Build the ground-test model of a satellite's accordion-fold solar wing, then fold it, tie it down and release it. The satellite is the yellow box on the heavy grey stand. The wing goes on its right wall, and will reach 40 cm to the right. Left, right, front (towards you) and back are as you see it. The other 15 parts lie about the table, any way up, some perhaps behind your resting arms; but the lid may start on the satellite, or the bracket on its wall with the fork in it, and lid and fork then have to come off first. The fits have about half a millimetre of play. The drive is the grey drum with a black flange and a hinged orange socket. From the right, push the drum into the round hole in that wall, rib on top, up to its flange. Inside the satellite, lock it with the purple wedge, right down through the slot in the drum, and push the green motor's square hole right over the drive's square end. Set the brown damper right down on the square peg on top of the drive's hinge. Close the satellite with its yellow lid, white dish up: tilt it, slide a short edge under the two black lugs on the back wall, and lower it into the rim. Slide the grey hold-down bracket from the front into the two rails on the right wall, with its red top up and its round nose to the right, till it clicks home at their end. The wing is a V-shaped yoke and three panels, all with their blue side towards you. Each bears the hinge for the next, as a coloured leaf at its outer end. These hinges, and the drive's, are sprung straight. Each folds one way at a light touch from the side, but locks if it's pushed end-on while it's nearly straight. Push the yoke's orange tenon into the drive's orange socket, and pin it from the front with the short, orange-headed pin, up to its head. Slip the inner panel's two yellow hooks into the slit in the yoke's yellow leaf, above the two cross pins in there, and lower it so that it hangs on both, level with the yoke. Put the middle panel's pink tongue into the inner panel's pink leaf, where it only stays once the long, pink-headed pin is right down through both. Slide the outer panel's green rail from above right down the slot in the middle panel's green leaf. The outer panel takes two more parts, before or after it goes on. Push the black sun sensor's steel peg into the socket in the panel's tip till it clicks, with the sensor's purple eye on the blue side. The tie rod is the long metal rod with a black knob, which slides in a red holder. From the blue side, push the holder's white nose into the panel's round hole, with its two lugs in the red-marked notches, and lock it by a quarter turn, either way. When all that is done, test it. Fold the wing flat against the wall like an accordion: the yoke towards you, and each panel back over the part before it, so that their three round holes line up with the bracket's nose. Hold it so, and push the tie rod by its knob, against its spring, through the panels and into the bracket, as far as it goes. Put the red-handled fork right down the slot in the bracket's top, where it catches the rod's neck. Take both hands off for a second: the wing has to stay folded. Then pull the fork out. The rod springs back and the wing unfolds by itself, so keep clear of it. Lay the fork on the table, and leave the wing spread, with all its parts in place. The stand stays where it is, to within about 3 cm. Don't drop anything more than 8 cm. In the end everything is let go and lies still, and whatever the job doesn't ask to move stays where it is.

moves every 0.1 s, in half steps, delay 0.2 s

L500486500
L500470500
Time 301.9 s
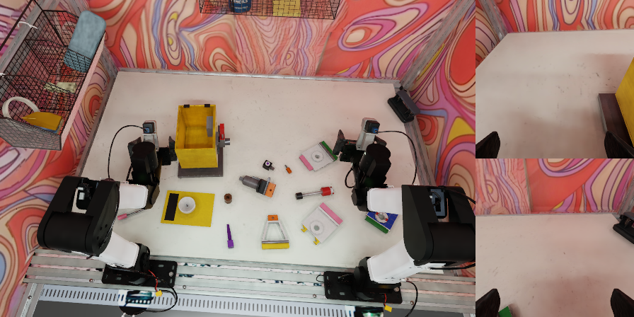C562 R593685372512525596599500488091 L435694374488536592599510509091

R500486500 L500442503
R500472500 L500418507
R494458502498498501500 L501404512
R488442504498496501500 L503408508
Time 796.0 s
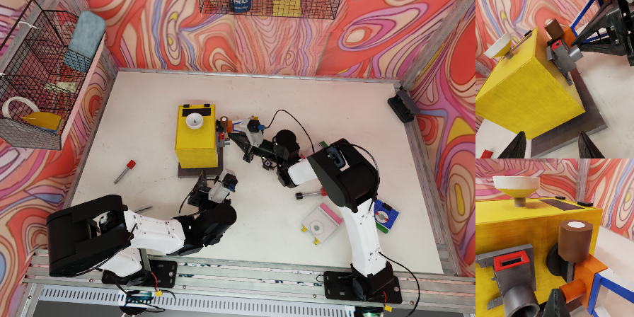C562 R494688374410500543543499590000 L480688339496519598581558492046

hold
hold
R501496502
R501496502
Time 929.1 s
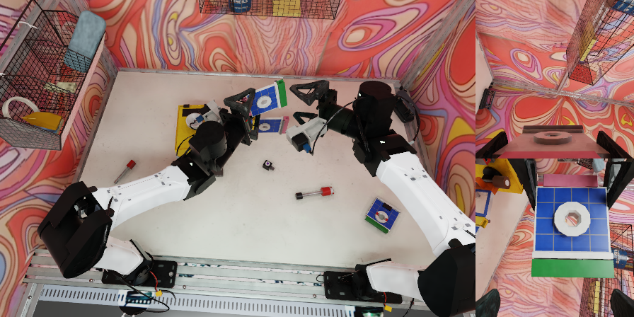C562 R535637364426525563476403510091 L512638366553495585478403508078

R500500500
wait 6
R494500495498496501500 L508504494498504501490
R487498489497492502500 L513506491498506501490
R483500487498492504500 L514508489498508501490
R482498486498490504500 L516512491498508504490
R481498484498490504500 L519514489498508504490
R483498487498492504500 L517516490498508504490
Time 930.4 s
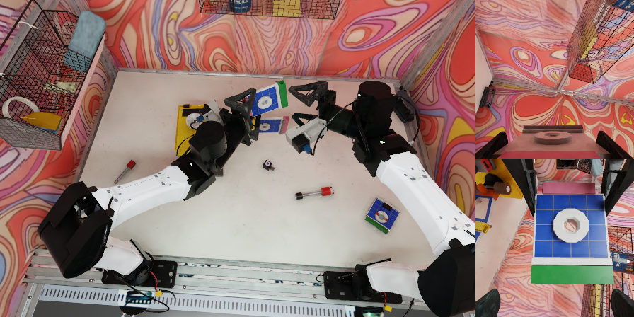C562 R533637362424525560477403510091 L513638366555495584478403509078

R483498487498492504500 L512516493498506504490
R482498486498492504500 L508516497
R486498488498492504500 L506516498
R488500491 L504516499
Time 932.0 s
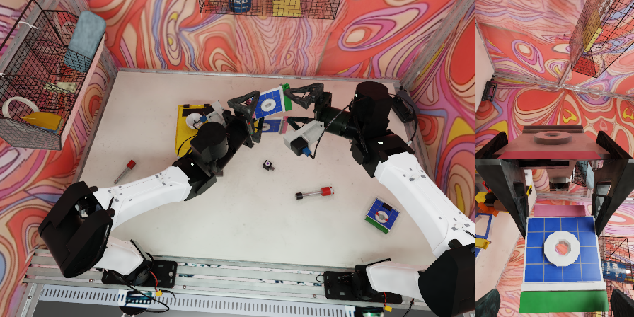C562 R530636360420524555479403512091 L515638364558495581479403510078

L501510502
L501510502
L501510502
R500504500 L501510502
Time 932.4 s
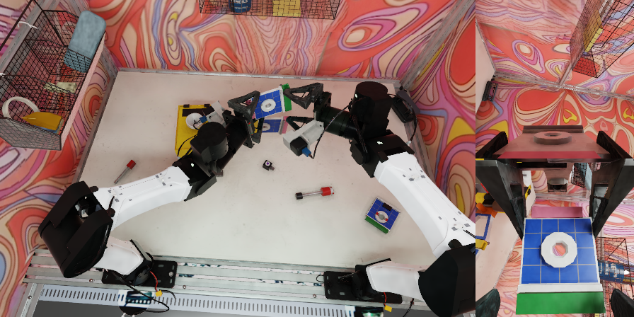C562 R530636360420523555480403511091 L515638364558496581479403510078

R500504500 L500508500
R500504500 L500506500
R500506500
R502504499
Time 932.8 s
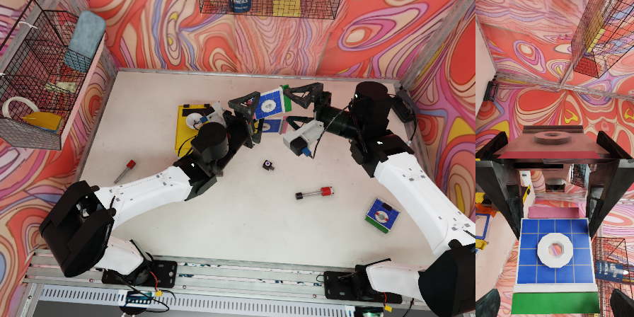C562 R530636360419523555480403510091 L515639364558496581479403510078

R502506499
R490506507
R481508514
R474510522
R475514531
R482510533
R487502532500506497500
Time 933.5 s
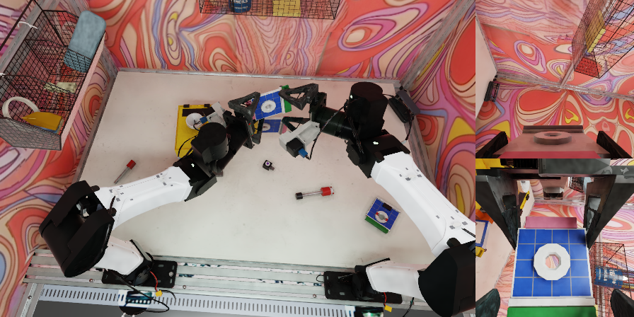C562 R526636359418523553480403510091 L515639364558496581480403510078

R487498529503506498500
R487500529
R492504526
R492506526
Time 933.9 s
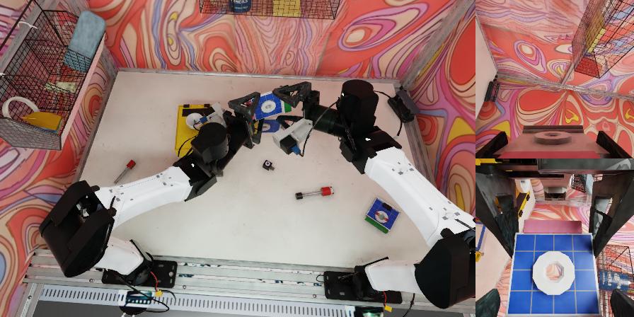C562 R524637361418523553479403510091 L515639364558497581480403510078

R490502527
R492500526
R495500524
R500502520
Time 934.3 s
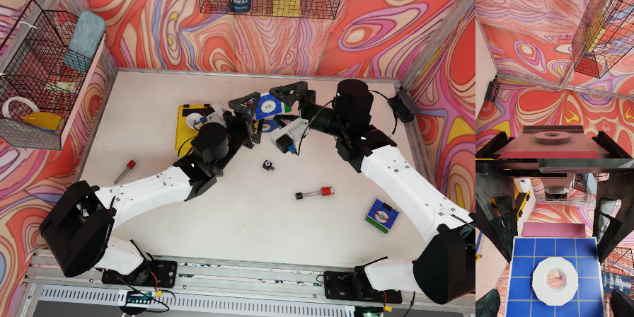C562 R522638362418523553479403510091 L515639364558497581480403510078

R501502519
R501502519
R500502517
R500502517
R500502517
R500502517
R500502517
R501502514
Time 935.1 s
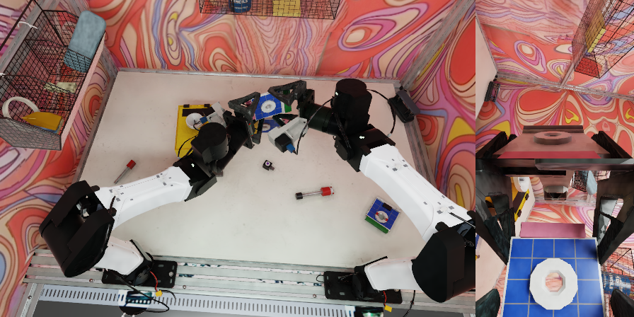C562 R521638363419523553479403510091 L515639364558497581480403510078

R500502510
R501500504
hold
R500500500500500500460
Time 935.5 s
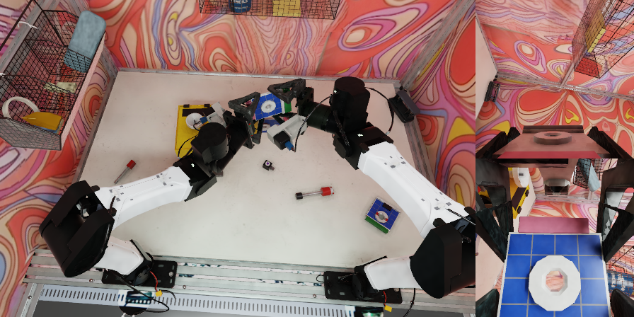C562 R522638365420524555479403510091 L515639364558497581480403510078

R500500500500500500460
R500498500500498500460
R500498500500498500460
R500498500500498500460
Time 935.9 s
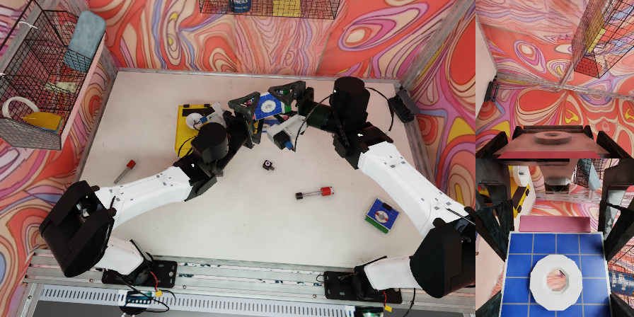C562 R522638365420524555479403511077 L515639364558496582480403510078

hold
hold
hold
hold
hold
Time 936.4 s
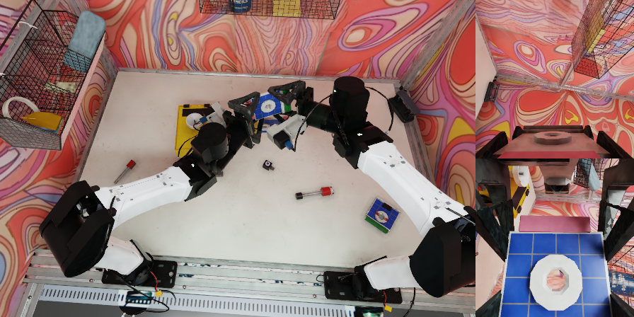C562 R521638365420524555478403511078 L515639364558496582480403510078

L502500499500500500515
L502500499500500500515
L502500499500500500513
hold
